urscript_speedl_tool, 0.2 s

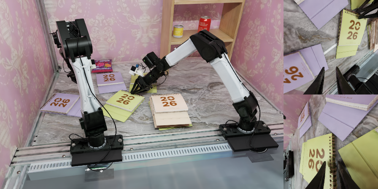R -38 635 985, -74 66 -12, 41 58 71, 29. L -258 549 905, 38 93 -5, 85 -37 -37, 28. Camera 657, 0 55 83, 100 0 0

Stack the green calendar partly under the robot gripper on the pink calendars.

speedl(in_tool([0.000, 0.002, 0.001, 0.02, 0.00, -0.01]), a=5) # right
rq_move(178) # right
speedl(in_tool([0.000, 0.000, 0.000, 0.00, 0.00, 0.00]), a=5) # left
rq_move(177) # left
